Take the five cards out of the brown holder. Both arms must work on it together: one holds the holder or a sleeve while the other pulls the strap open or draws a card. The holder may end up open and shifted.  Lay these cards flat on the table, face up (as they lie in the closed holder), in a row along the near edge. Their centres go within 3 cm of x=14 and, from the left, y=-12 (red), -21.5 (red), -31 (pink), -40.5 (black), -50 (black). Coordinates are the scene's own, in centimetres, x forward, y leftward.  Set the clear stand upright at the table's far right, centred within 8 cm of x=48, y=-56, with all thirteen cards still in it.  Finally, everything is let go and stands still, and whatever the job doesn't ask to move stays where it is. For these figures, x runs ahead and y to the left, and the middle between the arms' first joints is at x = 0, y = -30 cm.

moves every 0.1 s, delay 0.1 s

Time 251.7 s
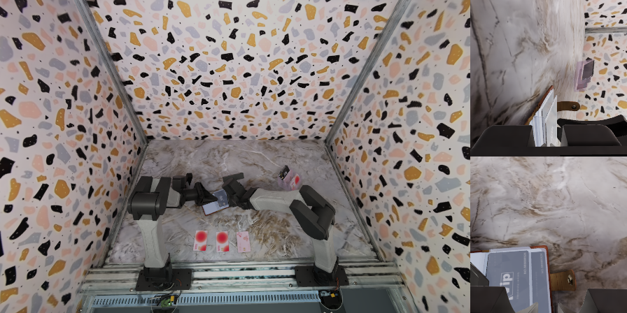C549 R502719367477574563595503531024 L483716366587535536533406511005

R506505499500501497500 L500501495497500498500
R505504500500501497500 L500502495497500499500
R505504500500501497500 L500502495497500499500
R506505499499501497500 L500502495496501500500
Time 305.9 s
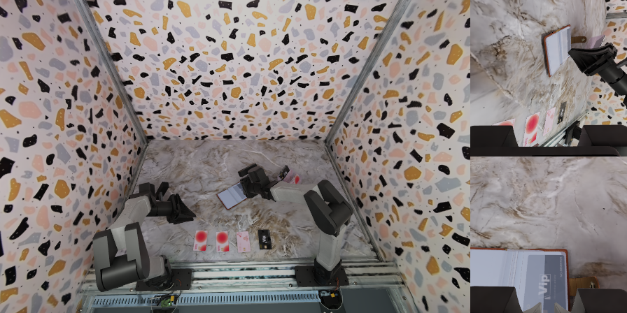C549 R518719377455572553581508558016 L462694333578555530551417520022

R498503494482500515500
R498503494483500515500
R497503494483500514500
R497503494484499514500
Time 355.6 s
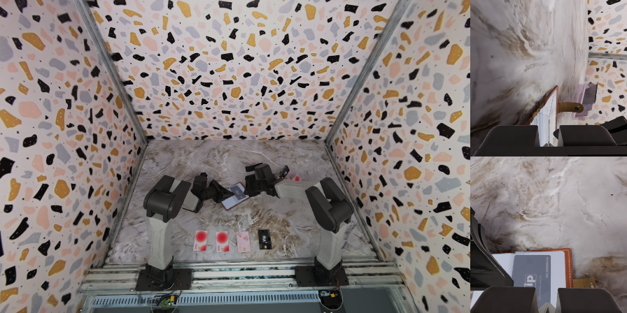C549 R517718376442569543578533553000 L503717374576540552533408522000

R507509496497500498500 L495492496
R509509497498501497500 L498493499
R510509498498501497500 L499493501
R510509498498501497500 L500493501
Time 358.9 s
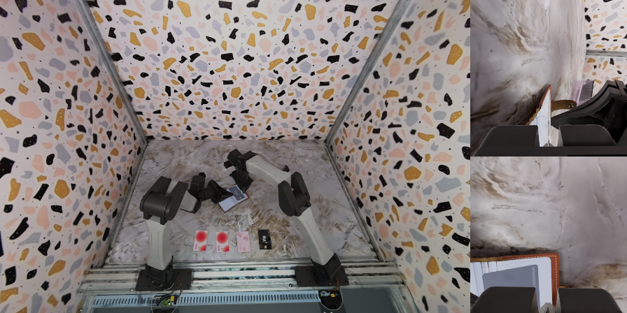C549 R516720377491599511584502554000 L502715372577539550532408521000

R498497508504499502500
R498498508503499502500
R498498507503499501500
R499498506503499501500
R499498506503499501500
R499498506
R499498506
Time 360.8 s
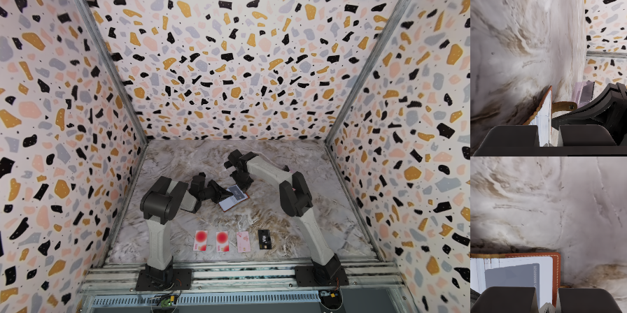C549 R516720378489598514583501555000 L502715373577539551533408521000

R502516500
R502516499
R502516499 L498499498
R502516499 L496499497
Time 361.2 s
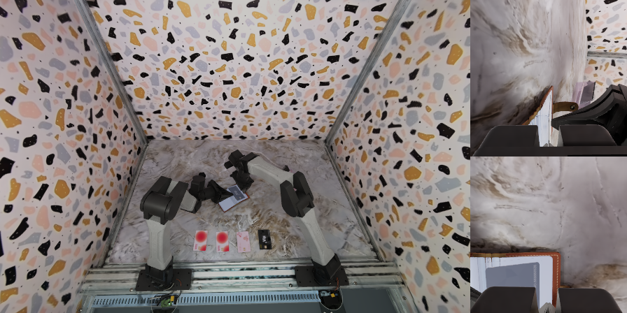C549 R516720378488598515583501556000 L502715373576540551533408522000

R502516499 L494499495
R502516499 L491498494
R502516499 L492497494
R502515499 L492494494
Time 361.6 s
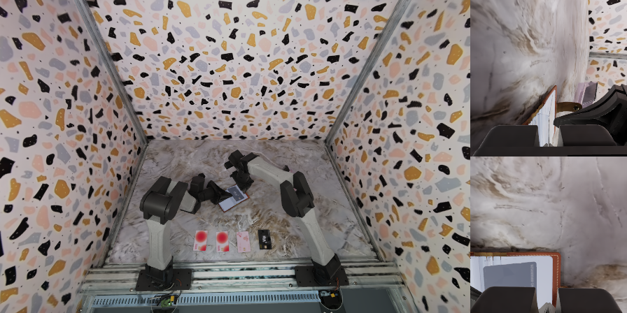C549 R516720378488598515583501556000 L500717372575541551534409523000

R502514499 L492491494
R502514500 L493491494
R502514499 L493491494
R502514500 L493491495
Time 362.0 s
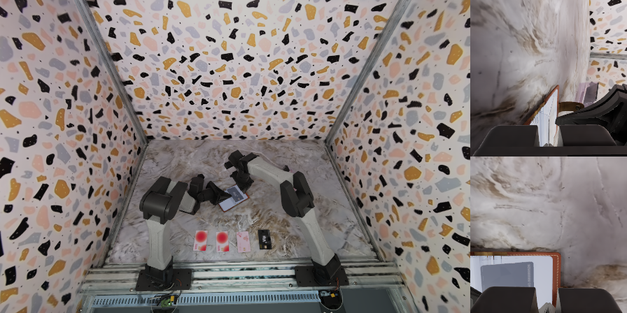C549 R516721378488598515583501556000 L500717371575541552534409523000

R502514500 L494491495
R502514500 L494491495
R502514499 L495492496
R502514499 L498492498
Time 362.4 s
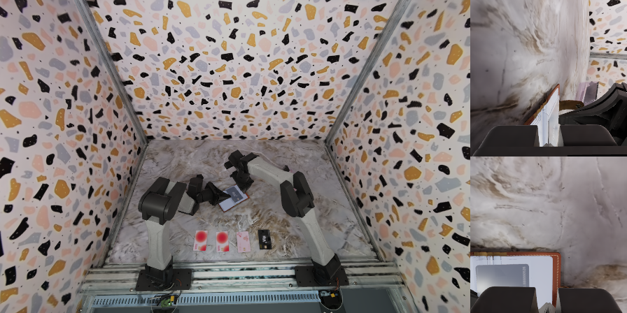C549 R516720378488598515583501556000 L499716371575541552534409523000

R502514500 L502494498
R502513499 L504500496
R502513499 L504504496
R502513499 L503505497
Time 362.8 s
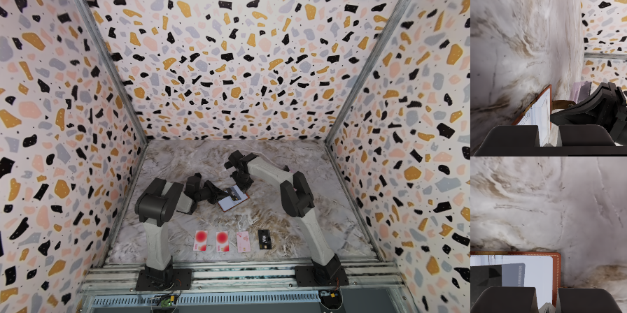C549 R516721378488598515583501556000 L498713371576538552532407520000

R502513499 L502505498
R502513500 L501505498
R502513499 L502505498
R502513499 L501505498
R502513500 L501505498
R502513499 L501504498
R502513499 L501504498
R502513499 L501504499
R502513499 L500504499
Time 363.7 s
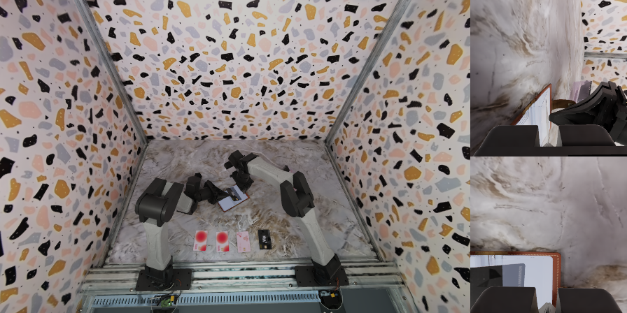C549 R516721378488598515583501556000 L498713371576538552532407520000

R502513499 L500504499
R502513500 L500504500
R502513500 L500504500
R502513499 L499503500
R502513499 L499502500
R502513500
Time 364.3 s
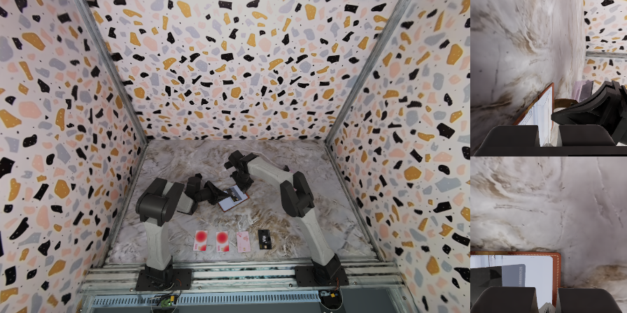C549 R516721378488598515583501556000 L498714370576539551533408521000

R502513499
R502513499 L497499499
R502513499 L494498498
R502513499 L491496495
R502513500 L488494492
R502513499 L485491489
R502513499 L483486489
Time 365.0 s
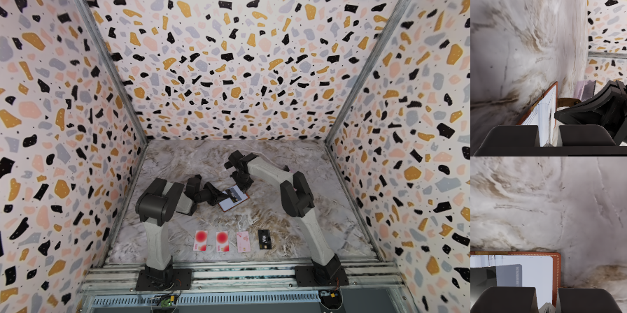C549 R516721378488598515583501556000 L497715369576541551533409524000

R502513499 L483480490
R502513500 L484477491503501500500
R502513500 L486477492503501502500
R502513499 L488479491501501504500
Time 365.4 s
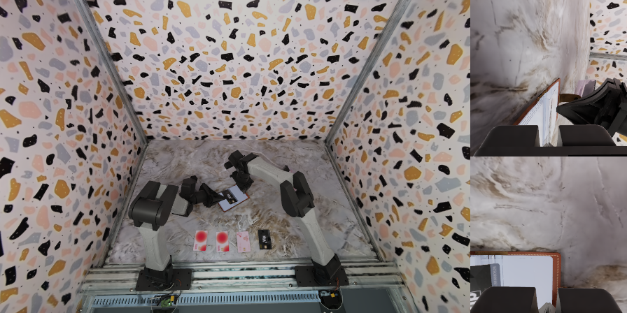C549 R516721378488598515583501556000 L492713366575542551533409525000

R502513500 L491485492501502503500
R502513499 L493491494
R502513499 L494495497
R502513499 L495494499
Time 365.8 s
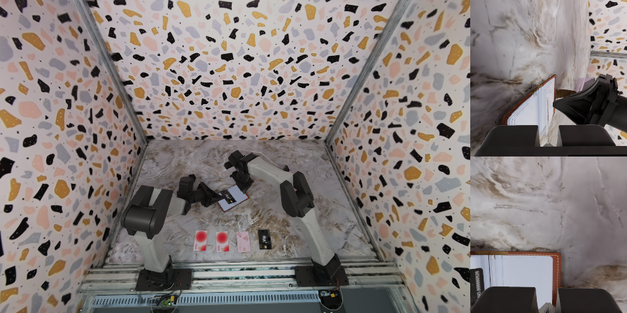C549 R516721378488598515583501556000 L491710365575544550536410526000

R502513499 L496492500
R502513500 L496491501504500500500
R502513499 L497490502504500500500
R502513499 L499492501503500500500
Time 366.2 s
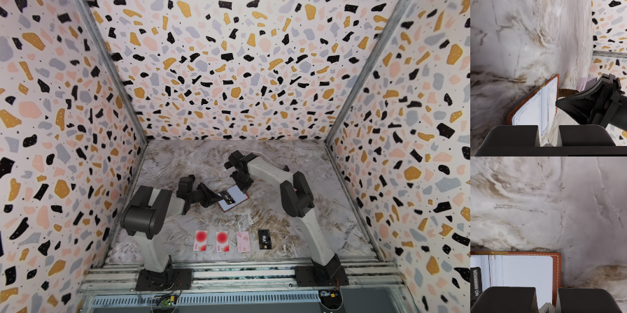C549 R516721378488598515583501556000 L490709365575544550536410525000

R502513499 L500496500
R502513499
R502513499
R502513499
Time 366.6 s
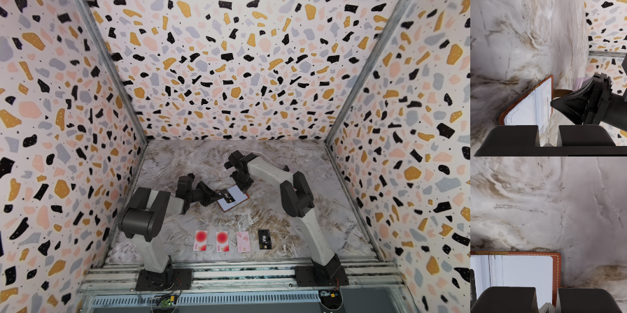C549 R516721378488598515583501556000 L490708365575543550536410524000

R502513499
R502495499 L503501497499501500500
R502477499 L506501494499502500500
R512449498 L515500488499505500500
R521421496 L522499483500508500500
R537402493503504503500 L540498471499514501500
R552393490508507507500 L552498464499518502500
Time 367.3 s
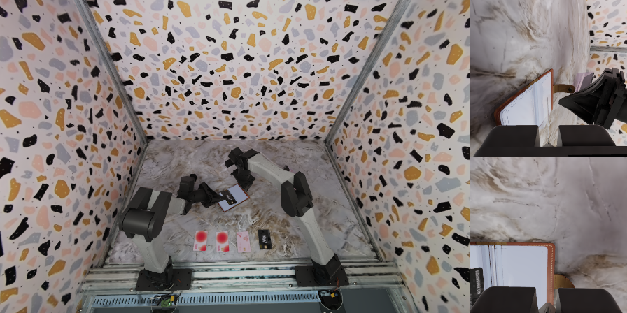C549 R520714377493599513583499556000 L494708362577544546538410522000

R570394483512510509500 L563500462499521502500
R576398483516511511500 L568500467500522502500
R578412484518511512500 L573500480502521502500
R577426487519510512500 L576506487501521503500
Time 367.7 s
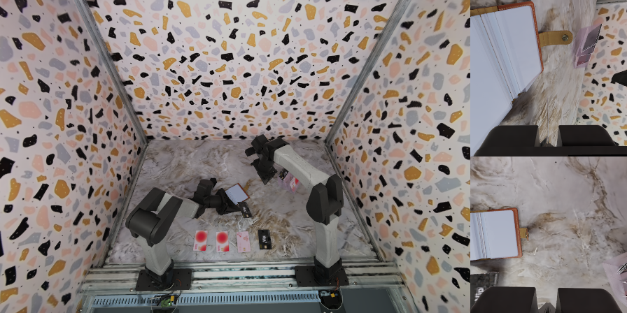C549 R546687372491597522589498545000 L517706347587544522543410511000

R576438488519510512500 L577513491499519504500
R573443490521508513500 L576516493498516505500
R561448492519505512500 L573516487498510505500
R550452493518501512500 L570516480498504504500
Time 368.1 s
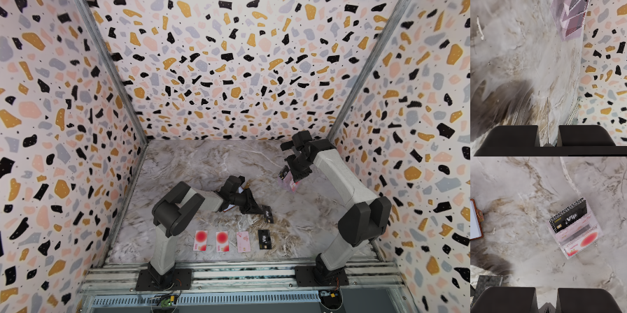C549 R573676367493594533595496531000 L539707344589545505545411501000

R530460496514496510500 L550517466498499504500
R518468495511494509500 L533518458497495504500
R502473495509493508500 L518518462499493503500
R493474495508494508500 L510517467500492502500
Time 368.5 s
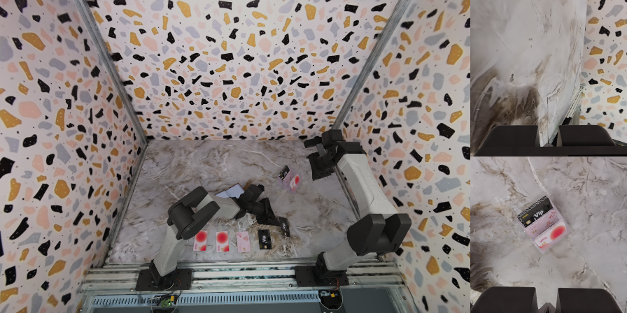C549 R589671367492591540596497527000 L554711329588548497548412499000

R489474495508495507500 L508507480502492499500
R489474495508496507500 L511496490504492496500
R489474494508497507500 L511489500504493495500
R489474495508498507500 L511486506504494494500
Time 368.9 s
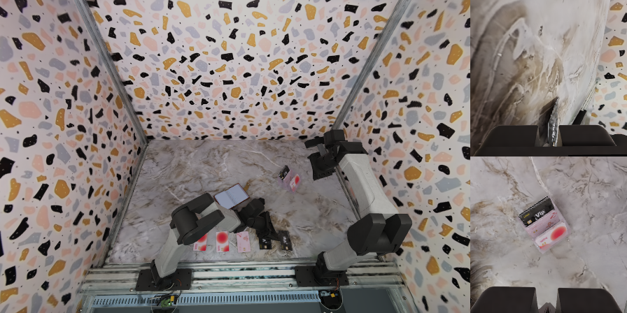C549 R589671367489591540595498531000 L554718319585553497553415502000

R491476495507498506500 L510486508504495494500
R494481496505499504500 L509488507504495495500
R496489498503500503500 L508489506503496496500
R498497499 L507490506503496496500
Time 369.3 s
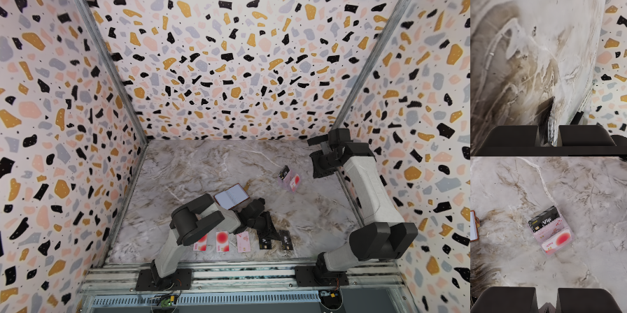C549 R586664366484587546594500533000 L555716320586551500551414502000

L506491504502497497500
L505494502502498498500
L502497500
hold
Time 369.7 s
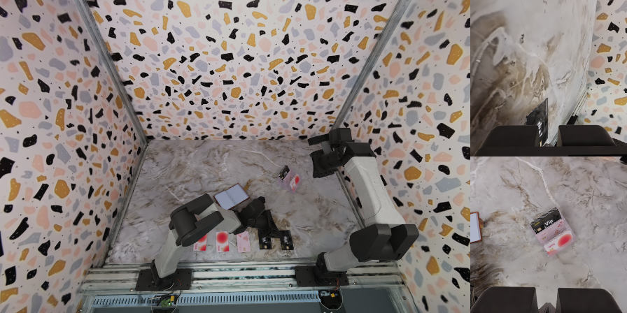C549 R586664365483587546594501533000 L556714321587549503549413501000

hold
L499502500
L499502500
hold
hold
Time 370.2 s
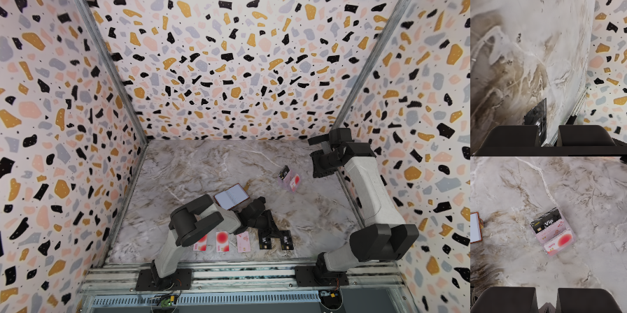C549 R586664365483587546595501533000 L556714321587548503548413501000

L499502500
hold
L499502500
hold
R501501501499500499540 L491489503500498500540
R501501501499500499540 L484475505500497500540
R500501500499500500532 L469459511500495500532
R500501501499500500510 L460447519500493500510
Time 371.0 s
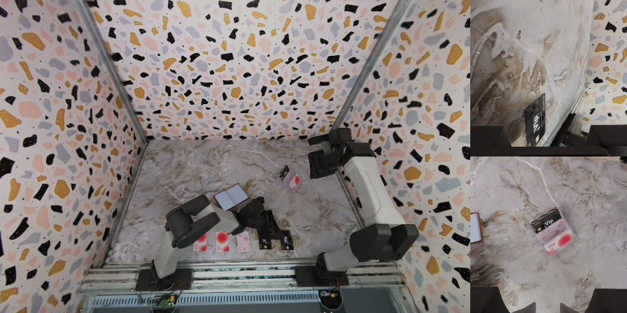C549 R586664365483587546595502532036 L554710320587548504548412501035

L450448525499492501500
L444456523497492503500
L442470518495495505500
L442479512493497507500
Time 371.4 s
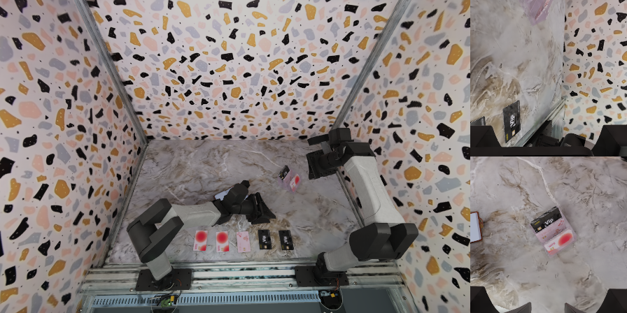C549 R586665365483588545595502532040 L540687331589542518543410503039

L453490506493500507500
L464496500493502506500
L480503493493504505500
L490505490494505503500
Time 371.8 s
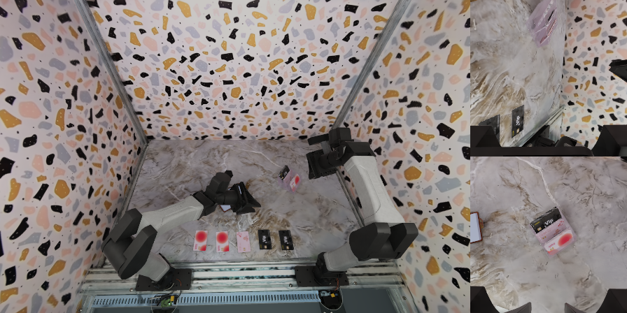C549 R586664366483588545595502532040 L525681337585546524546411509039

L496503491496505502500
L498500493497505500500
L499499494498504500500
L499498495498504500500
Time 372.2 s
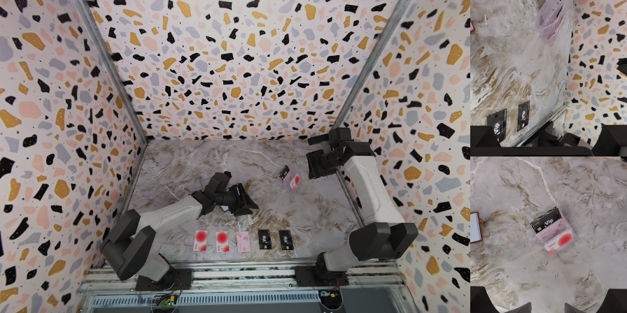C549 R586665366483588545595502532040 L524682336585548521547413510039

L500498497499503500500
L500497499
L501496501
L502496502
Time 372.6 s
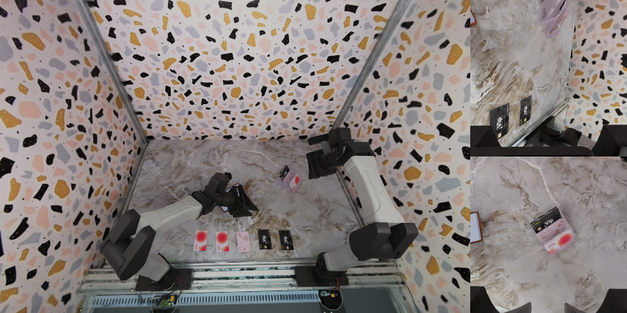C549 R586665366483588545595502532040 L524682334585549517548413511039

L502496503
L502497503
L501499502
hold
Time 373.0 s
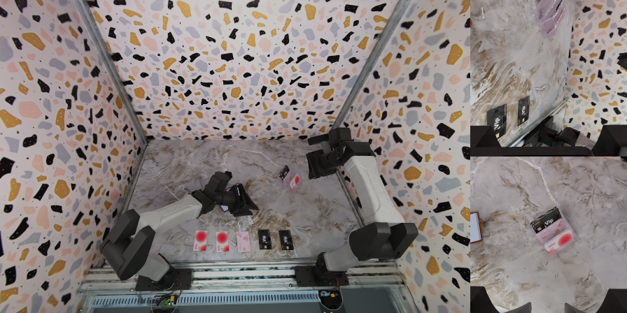C549 R586665366483588545595502532040 L524681335586548518547412510039

L500502501
L500502501
hold
hold
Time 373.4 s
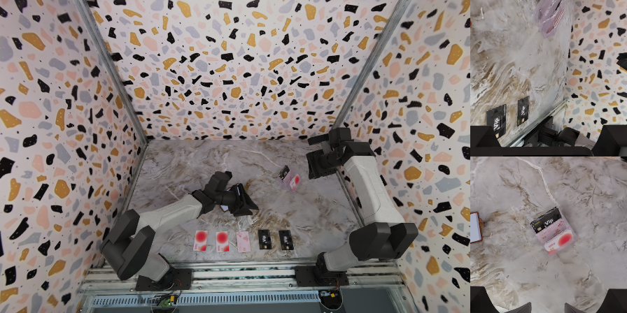C549 R586665366483588545595502532040 L524681335586548518547412510039

hold
hold
hold
hold
